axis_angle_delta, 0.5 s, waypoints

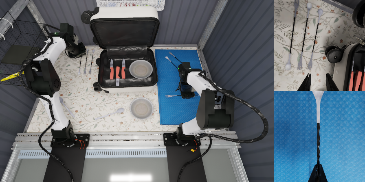R 249 -361 68, 10 -32 -94, -100 -3 -9, 4. L 505 284 149, 46 -14 -88, 22 -94 26, 26. Camera -179 -47 827, 52 -1 -86, -1 -100 1

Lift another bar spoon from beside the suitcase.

right position: -2.9 -0.1 -2.9; rotation: -0.23 0.54 -0.81 3.9; gripper: 0.0
left position: 0.3 2.4 -6.9; rotation: 0.73 0.49 -0.48 15.7; gripper: 2.5
